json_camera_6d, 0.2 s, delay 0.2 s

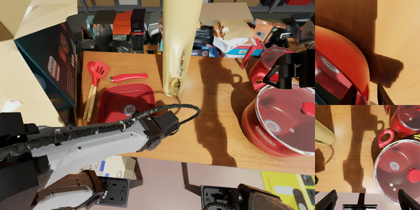R 303 -57 308, 6 3 100, 100 3 -6, 93. L -75 111 552, -28 8 96, 16 99 -3, 33. Camera 563, -4 -48 -88
{"right": {"position": [0.303, -0.057, 0.308], "rotation": [0.030, -0.999, 0.029, 0.998, 0.028, -0.063], "gripper": 0.093}, "left": {"position": [-0.075, 0.111, 0.552], "rotation": [0.946, -0.145, 0.288, 0.162, 0.986, -0.034], "gripper": 0.033}}

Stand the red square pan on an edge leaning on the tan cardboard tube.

{"right": {"position": [0.303, -0.057, 0.308], "rotation": [0.030, -0.999, 0.029, 0.998, 0.028, -0.063], "gripper": 0.093}, "left": {"position": [-0.075, 0.111, 0.555], "rotation": [0.947, -0.143, 0.289, 0.160, 0.987, -0.035], "gripper": 0.031}}
